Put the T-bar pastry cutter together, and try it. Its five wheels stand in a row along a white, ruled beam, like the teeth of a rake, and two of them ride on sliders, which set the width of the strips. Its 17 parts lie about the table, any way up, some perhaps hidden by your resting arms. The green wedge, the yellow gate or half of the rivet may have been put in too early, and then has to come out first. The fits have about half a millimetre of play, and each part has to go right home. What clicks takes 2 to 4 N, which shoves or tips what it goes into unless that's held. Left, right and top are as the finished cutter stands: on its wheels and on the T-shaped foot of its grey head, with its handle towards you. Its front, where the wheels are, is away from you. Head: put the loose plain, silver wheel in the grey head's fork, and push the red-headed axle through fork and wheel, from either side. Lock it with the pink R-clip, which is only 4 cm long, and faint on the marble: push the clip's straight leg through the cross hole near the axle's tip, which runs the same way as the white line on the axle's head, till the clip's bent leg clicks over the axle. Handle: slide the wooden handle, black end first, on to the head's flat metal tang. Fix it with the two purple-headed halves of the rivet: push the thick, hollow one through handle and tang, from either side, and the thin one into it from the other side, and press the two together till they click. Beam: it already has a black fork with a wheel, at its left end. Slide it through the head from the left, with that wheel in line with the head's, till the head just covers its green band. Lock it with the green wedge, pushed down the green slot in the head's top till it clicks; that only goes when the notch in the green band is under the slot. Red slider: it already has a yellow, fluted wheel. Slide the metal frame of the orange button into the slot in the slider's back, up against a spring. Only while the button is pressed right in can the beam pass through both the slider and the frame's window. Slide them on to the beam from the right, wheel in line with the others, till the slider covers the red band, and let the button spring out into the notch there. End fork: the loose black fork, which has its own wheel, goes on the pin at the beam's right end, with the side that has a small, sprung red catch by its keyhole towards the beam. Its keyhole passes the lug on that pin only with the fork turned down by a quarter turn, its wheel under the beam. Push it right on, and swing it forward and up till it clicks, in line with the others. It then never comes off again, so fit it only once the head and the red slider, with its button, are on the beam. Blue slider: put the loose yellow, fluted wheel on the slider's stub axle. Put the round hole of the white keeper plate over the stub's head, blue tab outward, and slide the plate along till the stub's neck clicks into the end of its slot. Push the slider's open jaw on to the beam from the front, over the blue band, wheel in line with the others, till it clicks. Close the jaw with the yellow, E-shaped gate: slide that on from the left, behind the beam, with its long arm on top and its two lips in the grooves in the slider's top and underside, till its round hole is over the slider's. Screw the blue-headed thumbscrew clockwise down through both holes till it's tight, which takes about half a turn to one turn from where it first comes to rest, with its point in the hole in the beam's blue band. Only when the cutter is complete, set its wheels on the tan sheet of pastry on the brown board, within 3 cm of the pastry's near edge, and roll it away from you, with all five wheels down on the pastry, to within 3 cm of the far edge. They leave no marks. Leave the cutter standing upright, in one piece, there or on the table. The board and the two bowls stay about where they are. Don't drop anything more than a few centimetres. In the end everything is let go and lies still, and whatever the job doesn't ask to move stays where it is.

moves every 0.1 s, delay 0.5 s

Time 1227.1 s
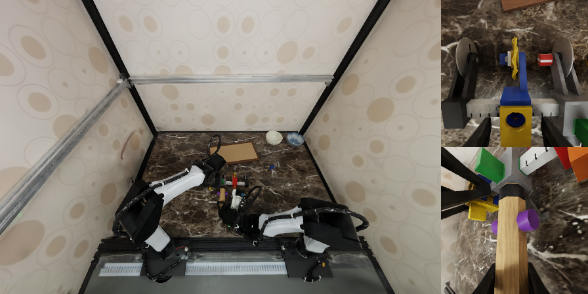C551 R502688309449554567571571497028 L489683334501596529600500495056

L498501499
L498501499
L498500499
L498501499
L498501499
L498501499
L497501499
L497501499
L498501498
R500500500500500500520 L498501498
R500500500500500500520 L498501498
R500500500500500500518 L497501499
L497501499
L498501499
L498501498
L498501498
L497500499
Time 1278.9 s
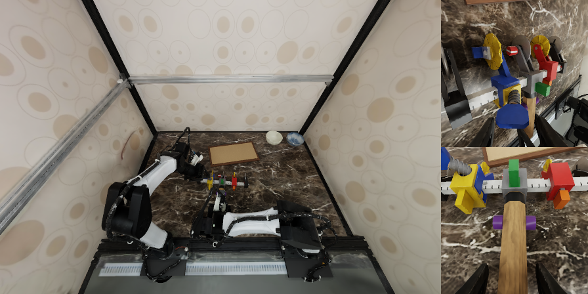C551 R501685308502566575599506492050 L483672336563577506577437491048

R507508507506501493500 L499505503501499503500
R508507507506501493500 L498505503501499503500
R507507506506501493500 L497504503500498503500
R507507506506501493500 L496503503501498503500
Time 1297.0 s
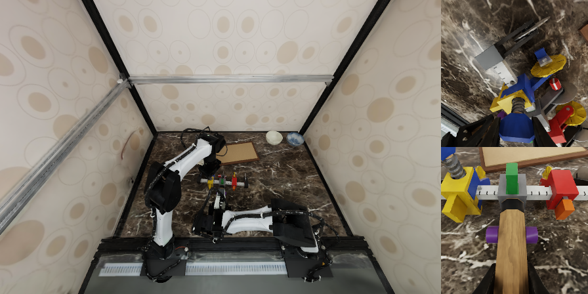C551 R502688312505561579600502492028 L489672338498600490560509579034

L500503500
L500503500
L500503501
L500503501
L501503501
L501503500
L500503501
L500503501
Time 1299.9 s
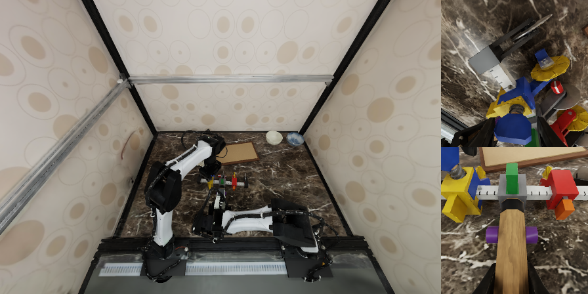C551 R502688312505561579600502492028 L489676337498599490560509579046

L501490505507499500500
L501490505506499500500
L500490504505499500500
L500490504505499500500
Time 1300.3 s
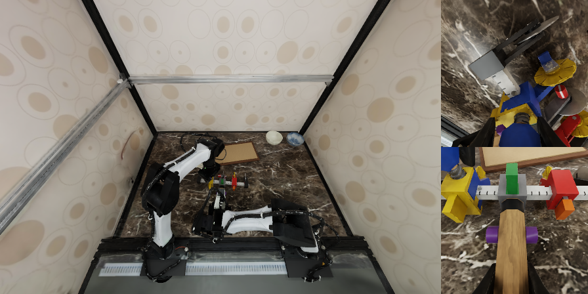C551 R502688312505561579600502492028 L488677337499600495560505580046

L500490503505499500500
L500490503505499500500
L499490503505499501500
L499489503505499501500
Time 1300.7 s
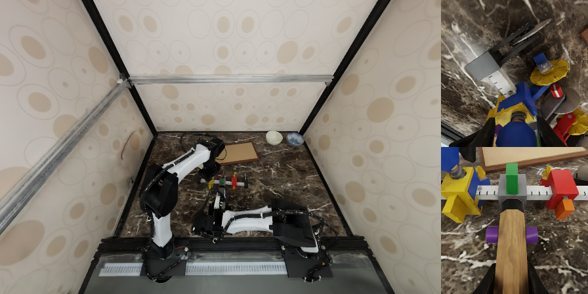C551 R502688312505561579600502492028 L488677338499600497560503580046

L499489502504499501500
L500490502504499500500
L500490502504499500500
L500489502504499500500
L500489502504499500500
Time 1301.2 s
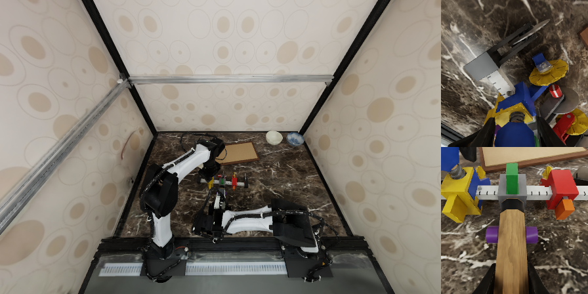C551 R502688312505561579600502492028 L488677338499600497560503580046

L500489502504499500500
L500490502504499500500
L500491502504499500500
L500491502504499500500
L500492502504500500500
L500492502504500500500
L500492502504500500500
L500492502504500500500
L500493501503500500500
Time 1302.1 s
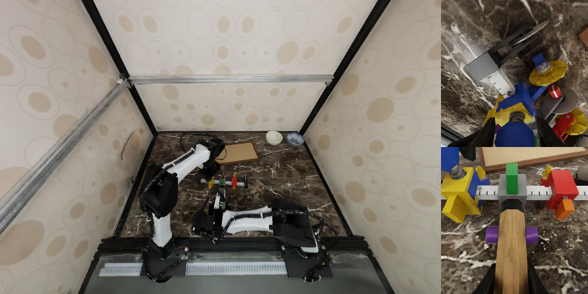C551 R502688312505561579600502492028 L488677338499600498559502580046

L500494501
L500497501
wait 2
L500499501501500501495
L500499501501500501495
L500499501501500501494
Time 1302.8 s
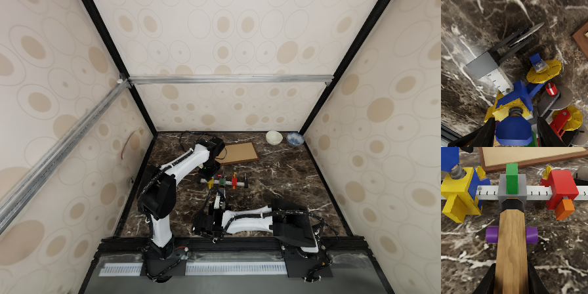C551 R502688312505561579600502492028 L488675338499600500560500580046

L500499501500499500494
L500499501500499500494
L500499501500499500494
L500499501500500500494
L500499501500500500494
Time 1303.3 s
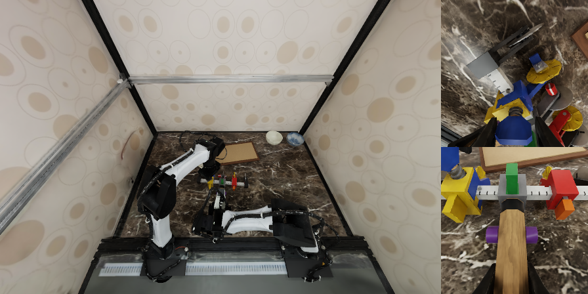C551 R502688312505561579600502492028 L488675338499600501560500580041

L500499501500500500495
L500499501500500500495
L500499501500500500507
hold
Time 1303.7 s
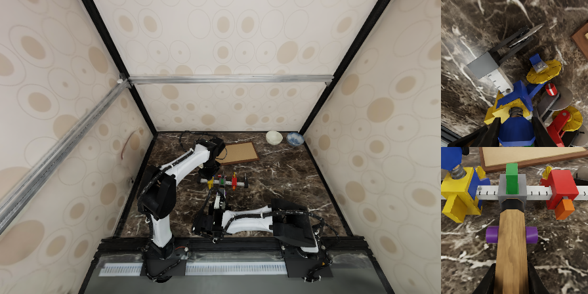C551 R502688312505561579600502492028 L488675338499600501560500580034

hold
hold
L500499501500508500500
L500500501500516500500
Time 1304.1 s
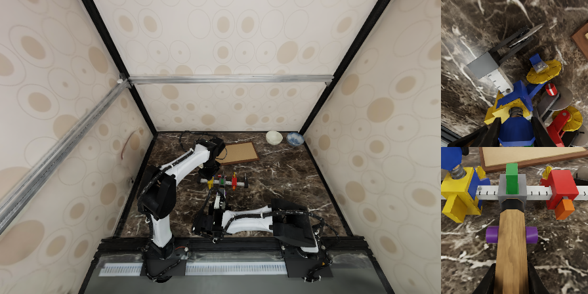C551 R502688312505561579600502492028 L488675338499600501560500580033

L500500501500531501500
L500501500500542501500
L500501501500550501500
L500500500500555501500
L500501500500549501500
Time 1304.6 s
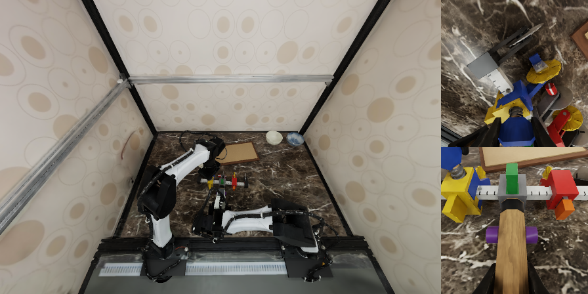C551 R502688312505561579600502492028 L488675338499600501563500578033

L500502500500543501500
L500502501500545501500
L500502501500550501500
L500501500500554501500
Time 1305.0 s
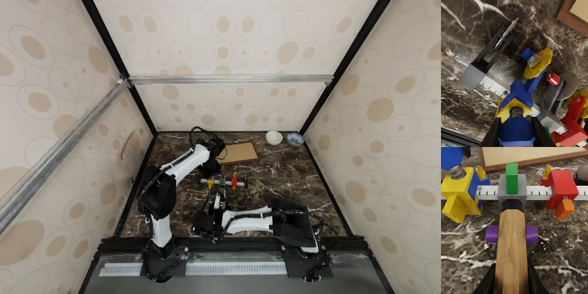C551 R502688312505561579600502492028 L488675338499600501589501545033

L500502500500557501500
L500502500500550501500
L500502500500543501500
L500502500500541501500
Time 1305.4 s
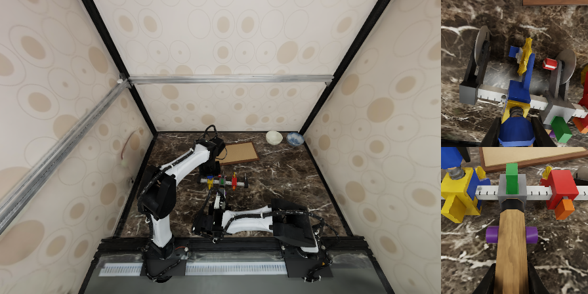C551 R502688312505561579600502492028 L488675338499600501600501504033

L500502500500541501500
L500502500500531501500
L500502500500520500500
L500502500500511500500
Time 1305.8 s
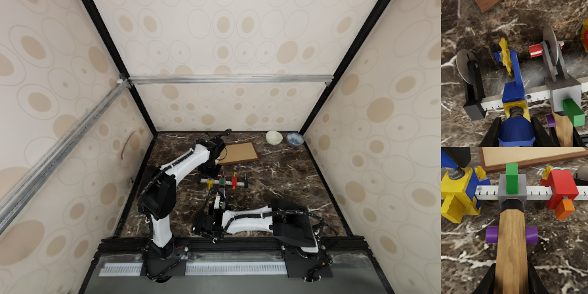C551 R502688312505561579600502492028 L488675338499600501590502457033

L500502500500506500500
L500502500500504500500
L500502500
L500502500
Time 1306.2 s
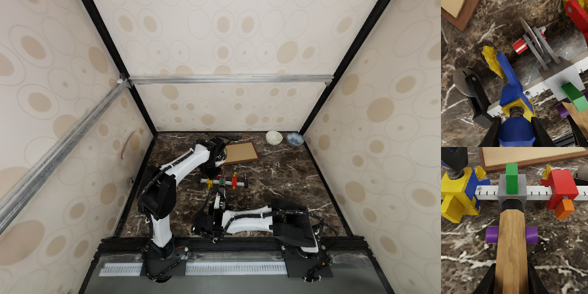C551 R502688312505561579600502492028 L488675338499600501573502432033

L500502500
L500502500
L500502500
L500502500
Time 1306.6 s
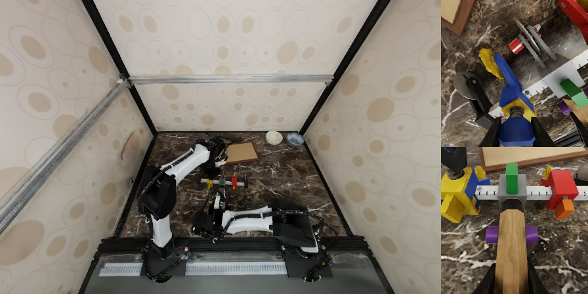C551 R502688312505561579600502492028 L488675338499600501570502429033

L500502500
L500502500
hold
hold
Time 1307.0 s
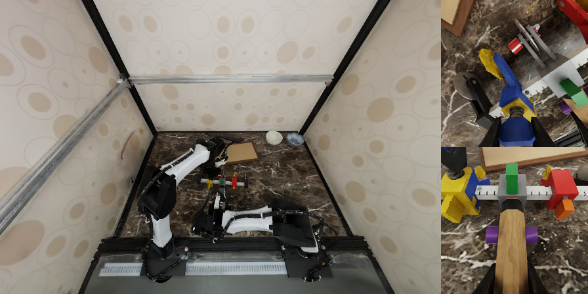C551 R502688312505561579600502492028 L488675338499600501569502428033

hold
hold
L500501500
L501502500
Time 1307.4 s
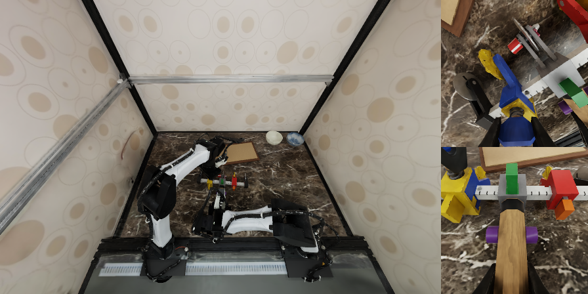C551 R502688312505561579600502492028 L488675338499600501569502427033

L501502500500508500500
L501502500500516500500
L500502500500523500500
L500502500500527501500
L500502500500528501500
L500502500499529501500
L500502500500530501500
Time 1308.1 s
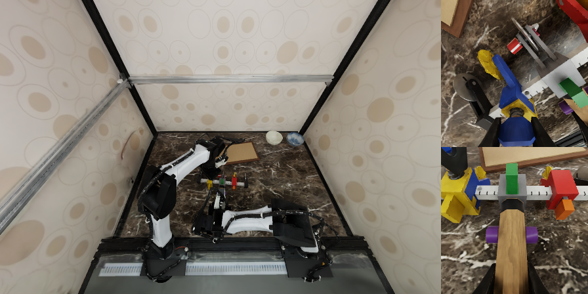C551 R502688312505561579600502492028 L488675338499600501565502424033

L500502500500530501500
L500502500500522501500
L500502501500514501500
L500502500500507500500
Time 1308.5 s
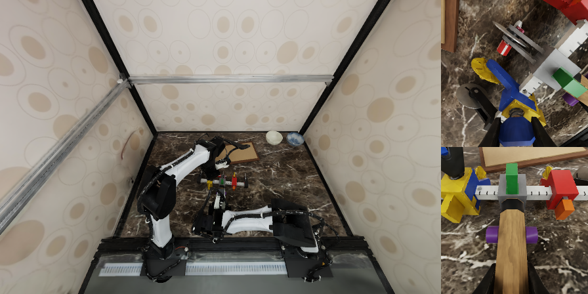C551 R502688312505561579600502492028 L488676338499600501543502410033

L500502501500504500500
hold
hold
hold
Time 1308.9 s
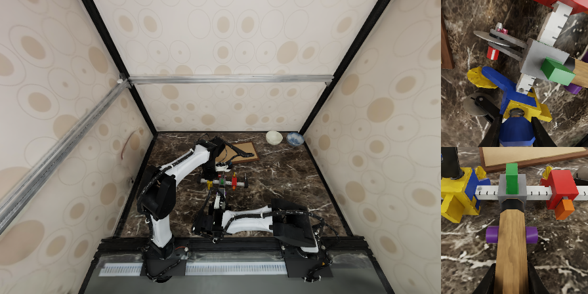C551 R502688312505561579600502492028 L488676338499600501522501402033

hold
hold
hold
hold
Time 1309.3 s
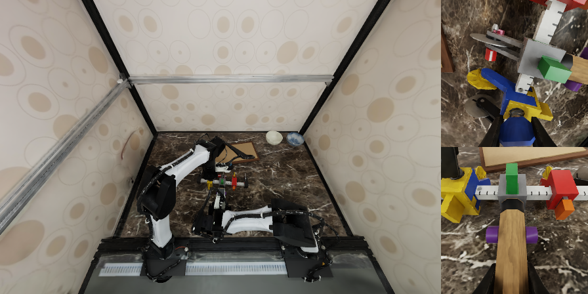C551 R502688312505561579600502492028 L488676338499600501519502402033

hold
hold
L501501499
L501501499
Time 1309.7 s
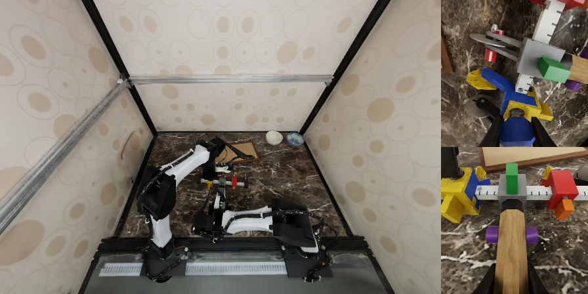C551 R502688312505561579600502492028 L488676338499600501518502402033

L501502499499508501500
L501502499499516501500
L501501500499523501500
L501502500499526501500
L501502500499528501500
L501502501500529501500
L501502501500530501500
L501502501500530501500
L501501501499522501500
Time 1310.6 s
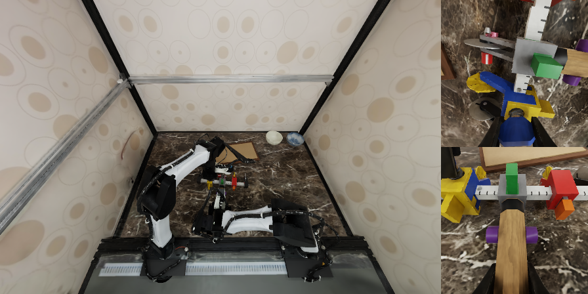C551 R502688312505561579600502492028 L488676338499600501501501400033

L501501500499513501500
L501501501500507500500
L501501501500503500500
L501501501
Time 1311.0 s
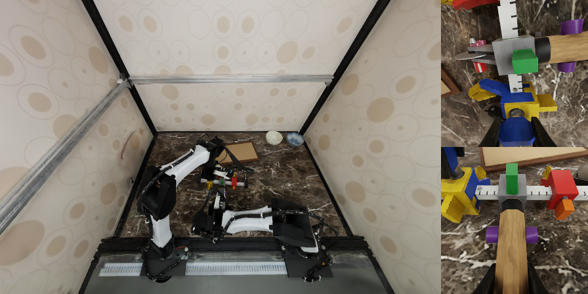C551 R502688312505561579600502492028 L488676338499600501473501404033

hold
L501501501
L501501501
hold
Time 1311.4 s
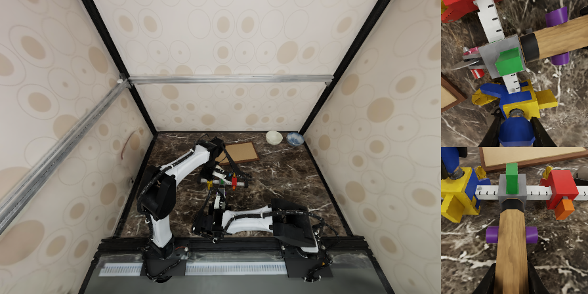C551 R502688312505561579600502492028 L488676338499600501463501407033

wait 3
L500498501500500499515
L499496501500500499515
L499495500500500499509
L500495498
L500495497499478498500
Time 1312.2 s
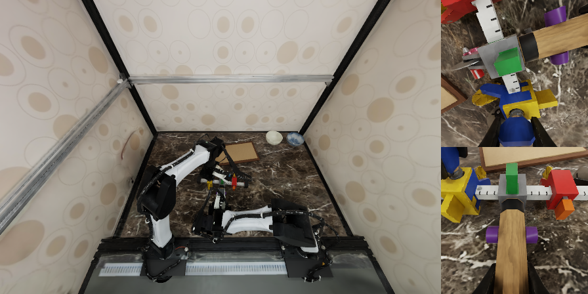C551 R502688312505561579600502492028 L488676338499600501462501407033

L501495497499455497500
L500495497499436496500
L501495497499426496500
L501495497499421496500
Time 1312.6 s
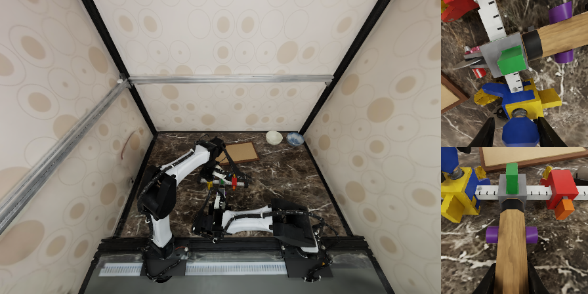C551 R502688312505561579600502492028 L488676339498600503462502408047

L501495497499418496500
L501495497499417495500
L501495497499416495500
L501495497499416495500
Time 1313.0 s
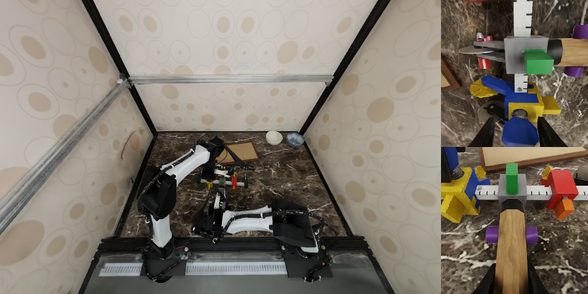C551 R502688312505561579600502492028 L488676339498600503507503400047

L501495497499416495500
L501495497499416495500
L501495497499416495500
L501495497499416496500
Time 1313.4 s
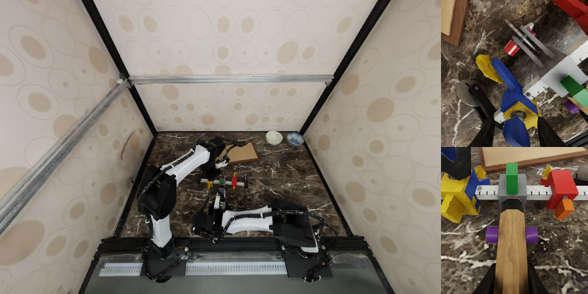C551 R502688312505561579600502492028 L488676339498600503574503433047

L500495497499416496500
L500495497499416496500
L500495497499415496500
L500496497499438496500
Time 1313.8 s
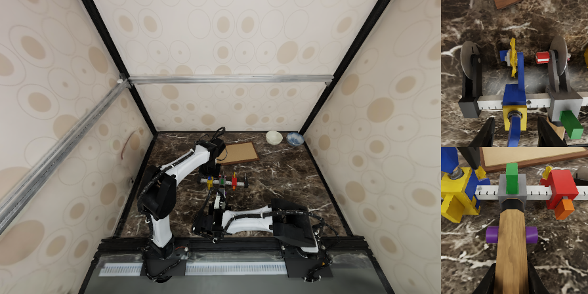C551 R502688312505561579600502492028 L488676339499600502600501504047

L500497497499460497500
L500497497499479498500
L499497496499488499500
L499496496498493499500
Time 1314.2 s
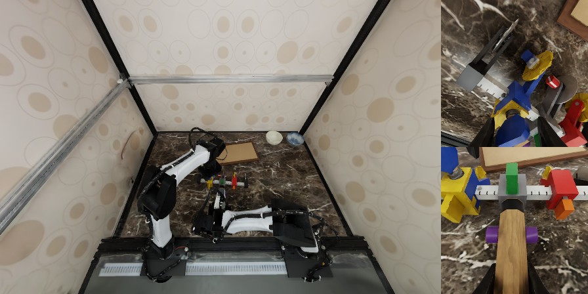C551 R502688312505561579600502492028 L488676339499600502568499574047

L499496495498495499500
L499496495498496499500
L499496495498497499500
L499496495498497499500
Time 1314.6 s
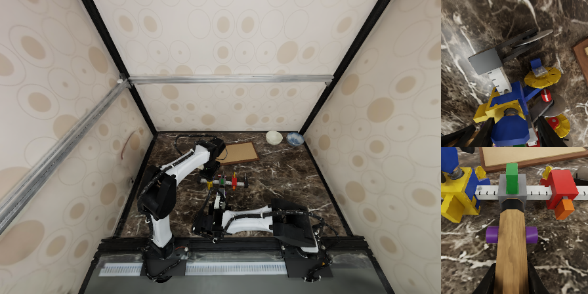C551 R502688312505561579600502492028 L489676339499600503542497590047

L499496495498498499500
L499496495498498499500
L499496495498498499500
L499496495498498499500
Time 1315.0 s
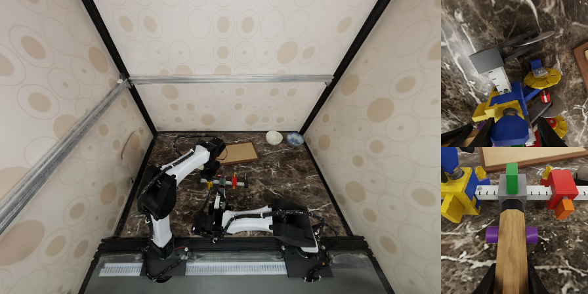C551 R502688312505561579600502492028 L489676339499600503541497591047

L499496495498498499500
L498497495
L498496496
L497496496
L497496497
L497497497
L497496497
L495497499500500501500
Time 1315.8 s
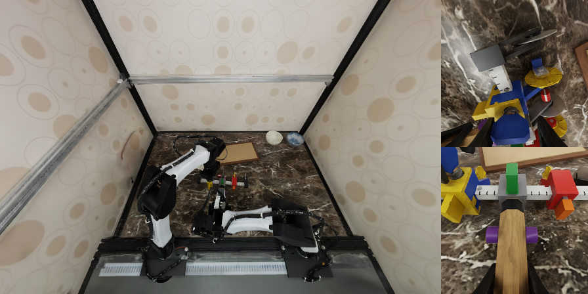C551 R502688312505561579600502492028 L489676339500600502540498592047

L493497501500501502500
L494497500
L494497500
L495497500
L495497500
L495497500
L495497500
L495497500
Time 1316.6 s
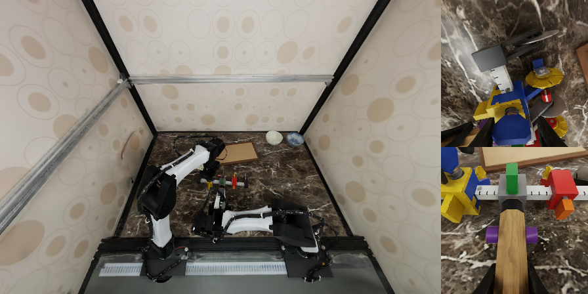C551 R502688312505561579600502492028 L489676339500600502539498592047

L495497501
L497497501
L498497502
L499497502
L500497502
L500497502
L500497502
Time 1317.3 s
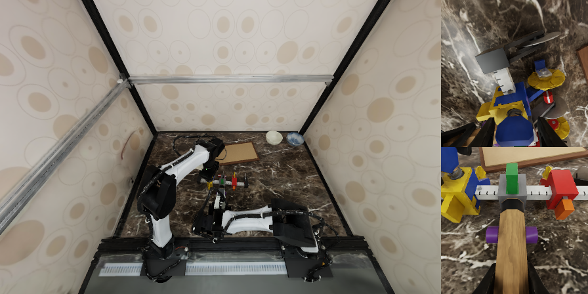C551 R502688312505561579600502492028 L488676338499600501540499592047

L500497502
L500497502
L500497502
L500497502
L500498501
L500498501
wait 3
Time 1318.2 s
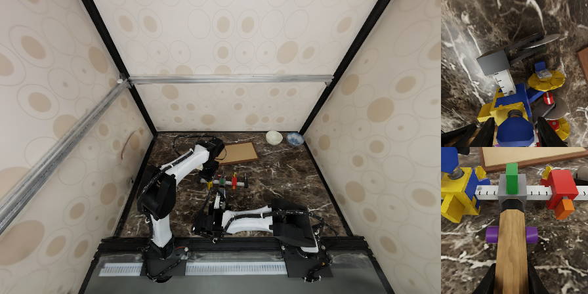C551 R502688312505561579600502492028 L487676339499600501540499592047

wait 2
L500500499
L501501498
L501501498500500500495
L500501498500500500495
L500501498500500500494
L500501498500500500494
L501501498500500500494
L500501498500500500494
L501501498500500500494
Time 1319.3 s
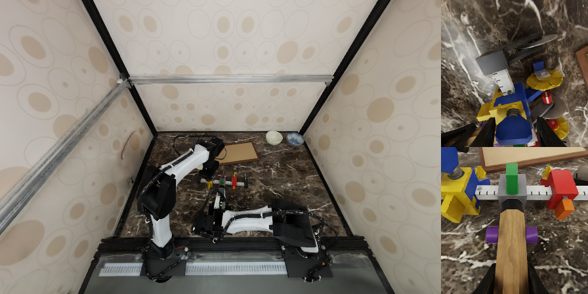C551 R502688312505561579600502492028 L487676339499600502540499592043

L501501498500500500494
L501501498500500500494
L501501498500500500495
L500501498500500500507
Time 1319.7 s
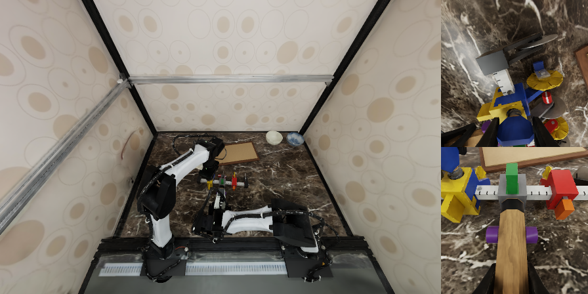C551 R502688312505561579600502492028 L487676339499600502540499592035

hold
hold
hold
hold
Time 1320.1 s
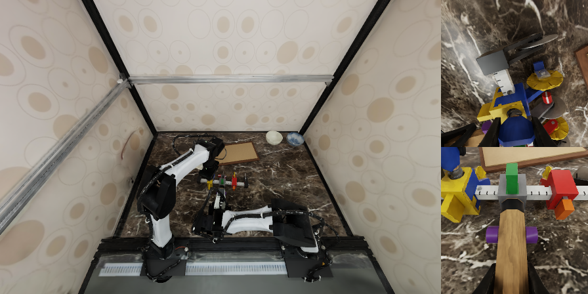C551 R502688312505561579600502492028 L487676339499600502540499592034

hold
hold
hold
L500501500
L500502500500508500500
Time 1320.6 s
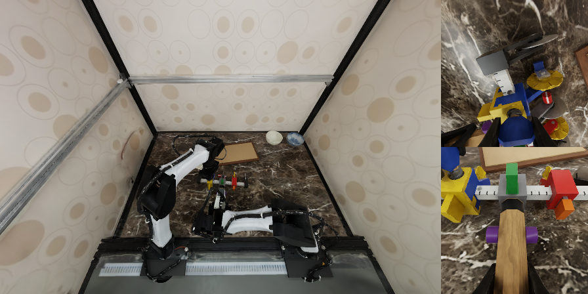C551 R502688312505561579600502492028 L487676339499600502540499592034

L500502500500516500500
L500502499500523501500
L500502499499527501500
L500502499499529501500
L500502499499531502500
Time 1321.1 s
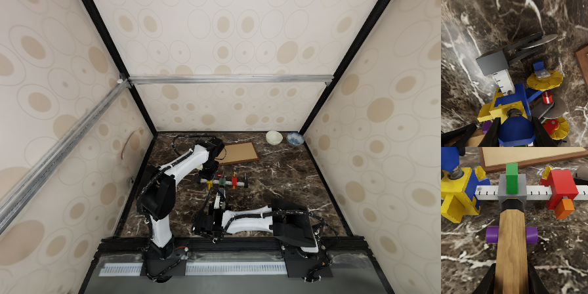C551 R502688312505561579600502492028 L487676339499600502541499591034

L500502499499531502500
L500502499499531502500
L499502499499531502500
L499502499499531502500
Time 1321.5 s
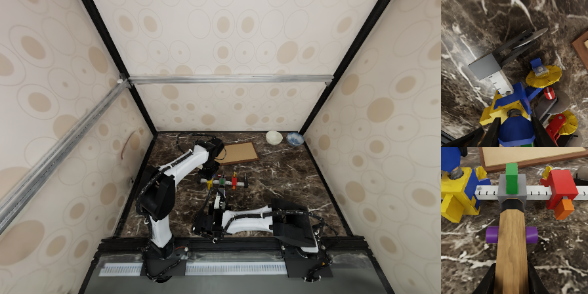C551 R502688312505561579600502492028 L487676339499600503560498580034

L499502500499531502500
L499502499499531502500
L499502499499532502500
L498502499499532502500
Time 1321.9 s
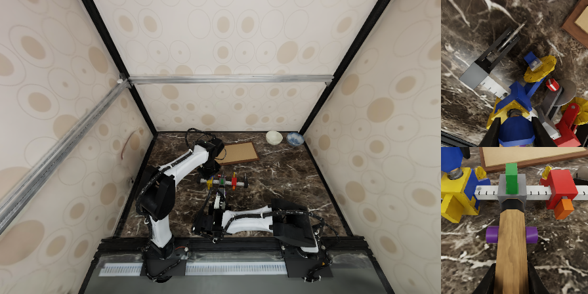C551 R502688312505561579600502492028 L487676339499600503580499560034

L498502499499532502500
L498502499499532503500
L499502499499524502500
L498502500499515502500
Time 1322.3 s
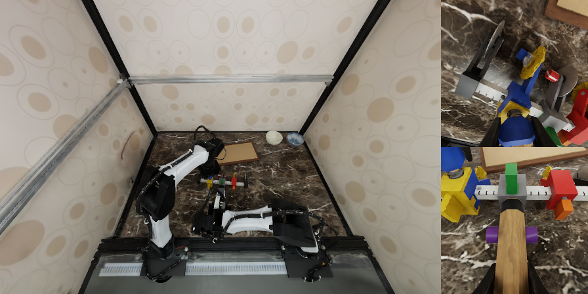C551 R502688312505561579600503492028 L488676339500600503593499536034

L498502500499508502500
L498501500500505502500
L498502500500503502500
L498502500
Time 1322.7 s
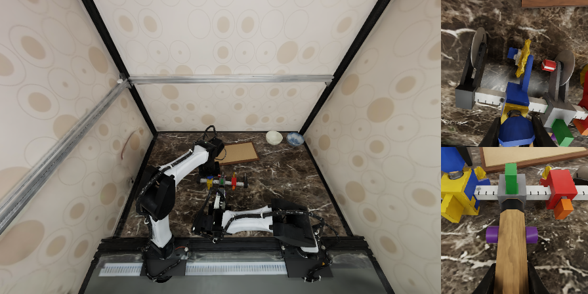C551 R502688312505561579600502492028 L488676339500600503600500508034

L498502500
L498501500
L497502500
L497501501
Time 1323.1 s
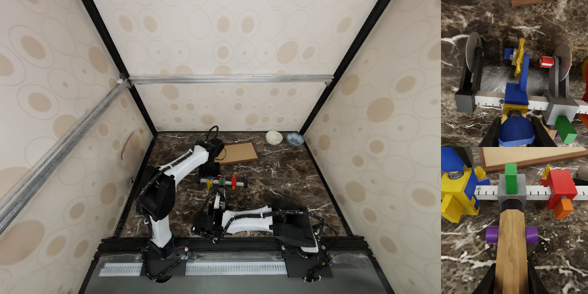C551 R502688312505561579600502492028 L488676339500600503600500503034

L497501501
L498501500
L498501500
L498501500
L498501500
L498501500500509502500
L498501500500517502500
L498501501500523502500
L498502501500526502500
L498501500500528502500
L498502500500529503500
